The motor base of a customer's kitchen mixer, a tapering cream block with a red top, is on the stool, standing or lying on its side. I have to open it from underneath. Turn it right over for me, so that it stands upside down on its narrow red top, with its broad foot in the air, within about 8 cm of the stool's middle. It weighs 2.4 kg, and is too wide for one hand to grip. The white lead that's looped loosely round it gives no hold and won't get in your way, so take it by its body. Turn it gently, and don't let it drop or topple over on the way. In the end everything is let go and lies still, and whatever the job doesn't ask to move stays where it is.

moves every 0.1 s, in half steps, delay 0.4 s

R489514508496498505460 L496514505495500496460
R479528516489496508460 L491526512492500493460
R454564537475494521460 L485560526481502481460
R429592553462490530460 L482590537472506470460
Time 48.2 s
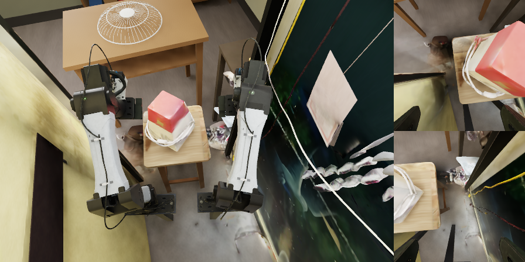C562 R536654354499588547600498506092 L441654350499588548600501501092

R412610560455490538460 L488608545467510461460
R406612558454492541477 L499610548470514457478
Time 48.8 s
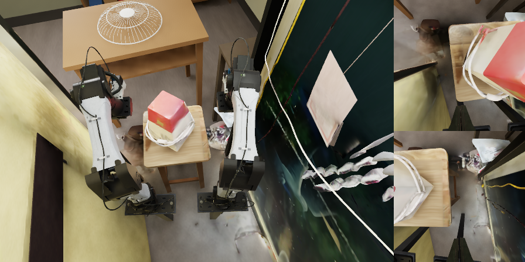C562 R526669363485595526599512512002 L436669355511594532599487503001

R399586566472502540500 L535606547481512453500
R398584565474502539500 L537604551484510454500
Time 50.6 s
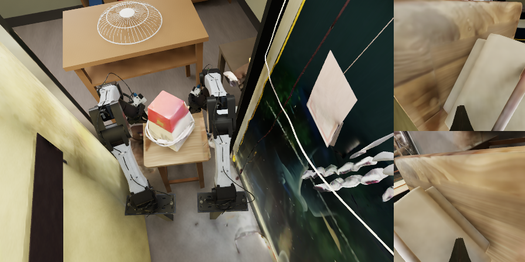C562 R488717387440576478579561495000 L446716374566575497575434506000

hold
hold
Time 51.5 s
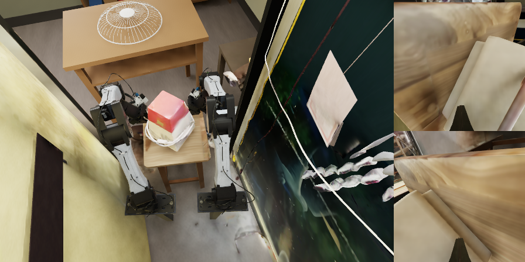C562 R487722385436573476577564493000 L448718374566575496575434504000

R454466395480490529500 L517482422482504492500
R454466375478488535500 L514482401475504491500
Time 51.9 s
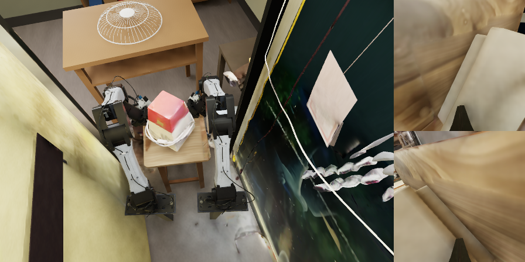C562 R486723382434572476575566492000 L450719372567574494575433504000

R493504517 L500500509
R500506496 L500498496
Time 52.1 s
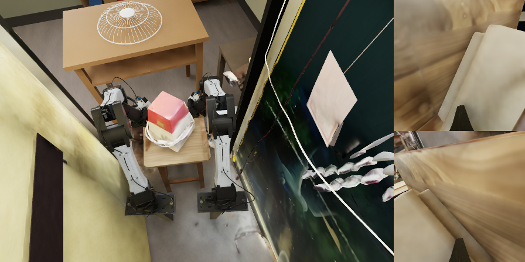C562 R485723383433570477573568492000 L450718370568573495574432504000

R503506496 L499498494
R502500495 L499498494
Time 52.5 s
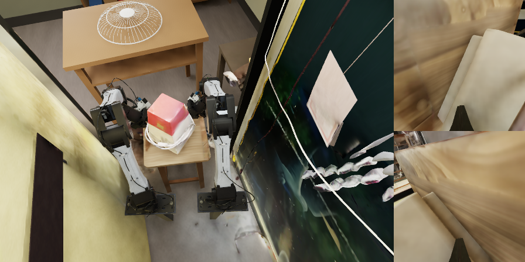C562 R485723382431569477572569492000 L450718369568573494573432504000

R502500492 L500498496
R502500495 L502498495
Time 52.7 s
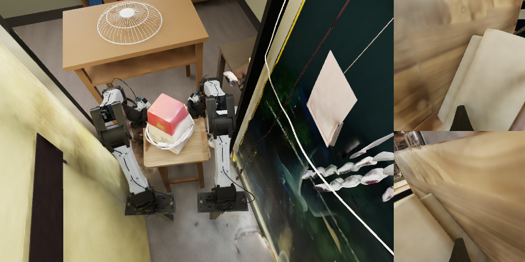C562 R485724383431569477572569492000 L450718369568573494573432504000

R502500495 L502498495
L502498495
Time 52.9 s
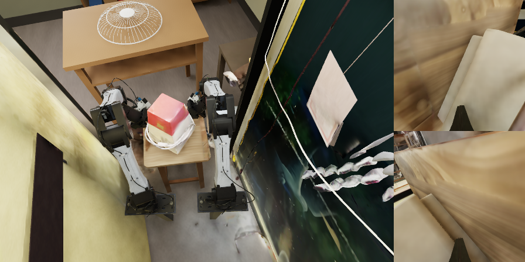C562 R485724383431569476572569492000 L450718369568573494573432504000

L502498495
L502498495
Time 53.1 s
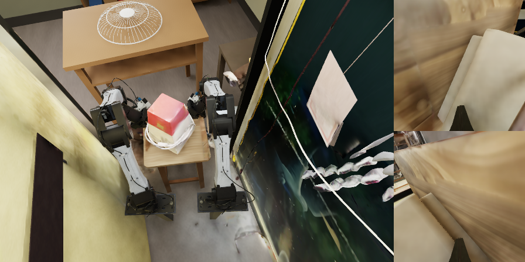C562 R485724382431569476572569492000 L450718369568573494573432504000

R504488491504486503500 L501494493492490498500
R501476481507472508500 L502490492487482493500
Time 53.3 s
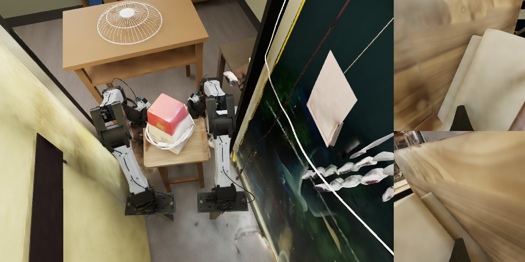C562 R485724382431569476572569491000 L450718369568573494573432504000

R494472485513466511500 L508488493486480492500
R483478482517464514500 L514488492486480492500
R471490472508472514500 L524488489489488492500
R458496464498478513500 L529490486490494494500
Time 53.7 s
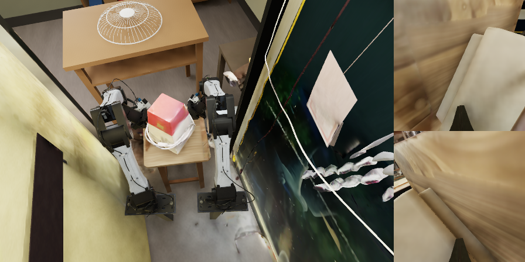C562 R485722380432568472572568491000 L451718369569572494573432507000

R447498454489484513500 L535490485490500494500
R439498442482486512500 L542490481489502492500
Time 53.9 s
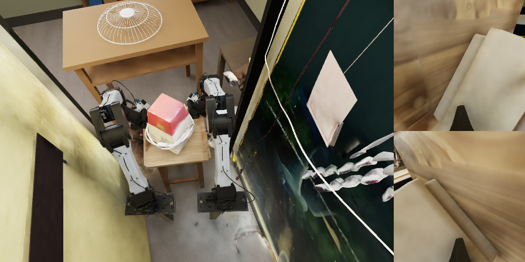C562 R485720379433567469572570498000 L451718368571571495571430513000

R440498432477488517500 L541490471488504491500
R441500421474488519500 L540490460486504492500
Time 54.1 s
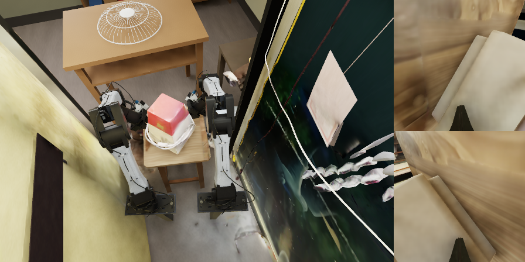C562 R485719379434568468571571504000 L451718368571570496569430518000

R443500408471488523500 L537490448482504492500
R446500402472488524500 L534490441480506493500
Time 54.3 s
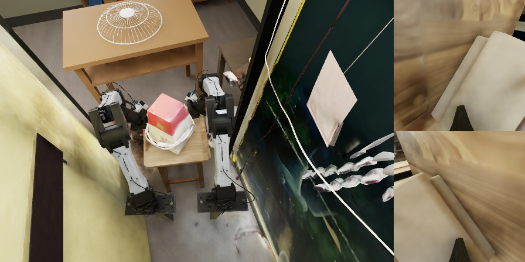C562 R485719379434568468570571506000 L451718368571570497569430519000

R451500397474488523500 L533490439478506494500
R449498389473486522500 L530492438481506494500
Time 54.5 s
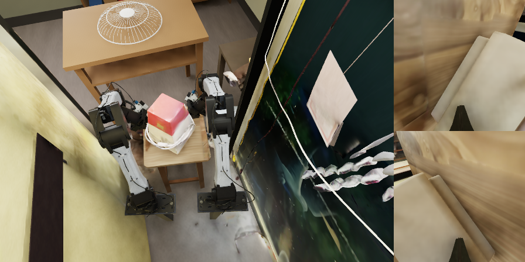C562 R485719379434568468570571506000 L451718368571570497569431520000

R455500383476486522500 L528492430477508496500
R456502385477486517500 L529492432478508498500
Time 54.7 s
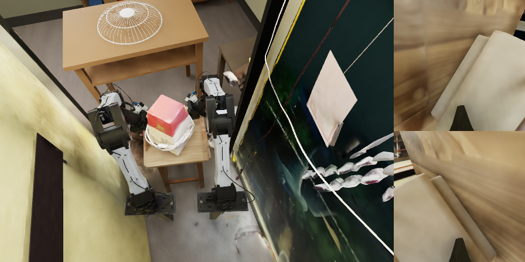C562 R485719377431565467567574504000 L450718366571570496569431522000

R454502379482484517500 L527494437481510499500
R458498377485484518500 L523494430479510500500
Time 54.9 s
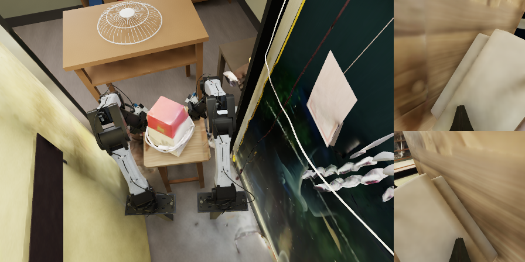C562 R485719375429562467565576503000 L450718363571570495569431524000

R457500380482484512500 L525496434482508501500
R450498379484482513500 L523498442485508501500
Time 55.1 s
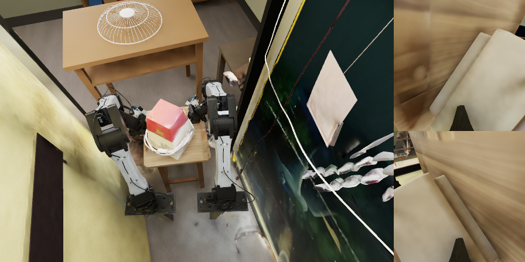C562 R485719372426559467562579501000 L450717360571570493569432526000

R454498379489484513500 L523496437481508503500
R450498370482480512500 L520498441480508502500
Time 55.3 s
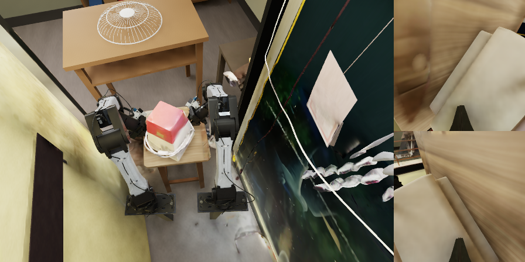C562 R485719369424557468559581502000 L450717356570570491570434528000

R456494378485482510500 L520500441480508502500
R454496379487482509500 L520500448482508501500
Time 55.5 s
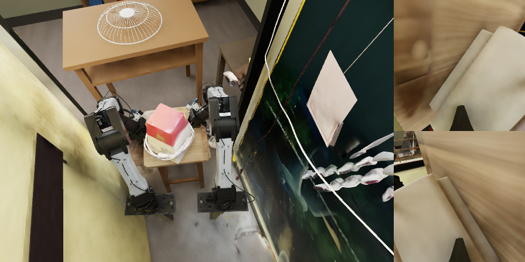C562 R485719367423556469558582503000 L450717354570571490570435529000

R458498389479480507500 L515502457485508501500
R459498404483482507500 L519502467489506501500
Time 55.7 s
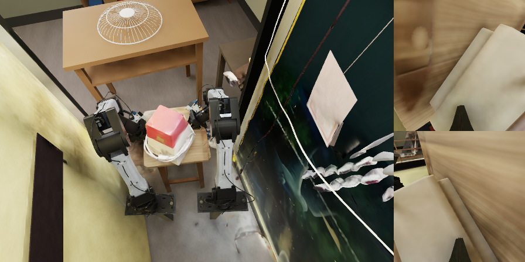C562 R485720366422555470556583503000 L450716352569572489571436529000

R461498403484482509500 L518502465489506501500
R462498398482484510500 L516502459488508502500
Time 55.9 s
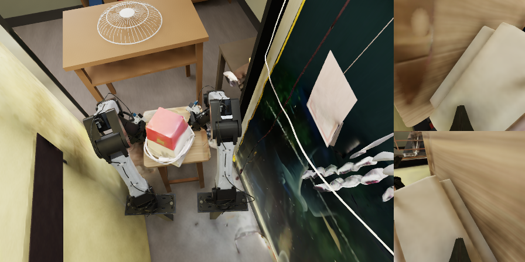C562 R485719363421555473555583507000 L451716348568572487572438531000

R463498399480484509500 L518502463487508500500
R464498406479484507500 L518502470488506500500
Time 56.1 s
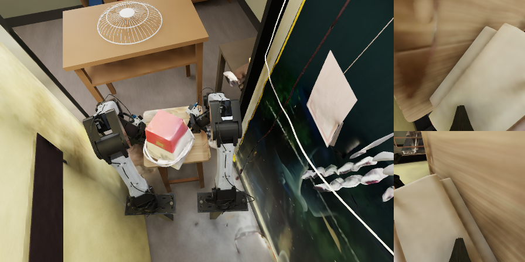C562 R485719361421555472555583508000 L450716347567572485573439532000

R463498404479484507500 L519502472488506500500
R466498409476484506500 L520504473490506499500
